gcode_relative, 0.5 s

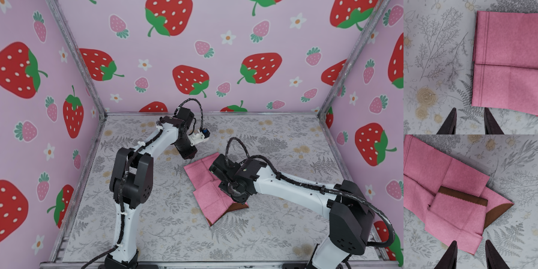R 252 -51 119, 32 1 -95, -56 -81 -20, 33. L 441 109 85, 18 -22 -96, -86 -50 -4, 33. Camera -127 62 909, 63 0 -77, -1 -100 0

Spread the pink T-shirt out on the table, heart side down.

T1 G91 G1 X-27.0 Y56.2 Z-28.4 A-3.8 B2.7 C-4.8 S31.9
T2 G91 G1 X1.5 Y-4.8 Z-4.5 A0.0 B-0.4 C0.3 S32.0
